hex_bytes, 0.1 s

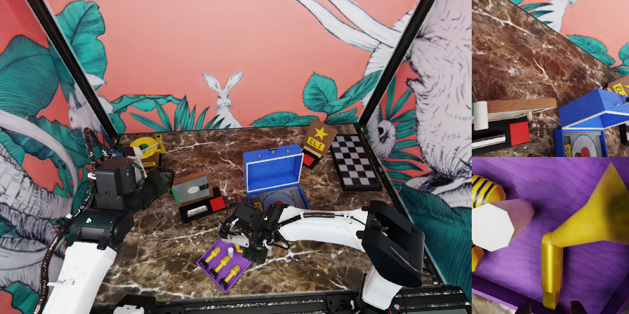R 38 788 259, -18 98 5, 28 0 96, 23. L -188 542 380, 29 51 81, 77 -63 12, 27. Camera 827, -1 78 63, 100 1 0

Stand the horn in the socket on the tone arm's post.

7F57F88287F67EE7FDC37800800800800800800BA6
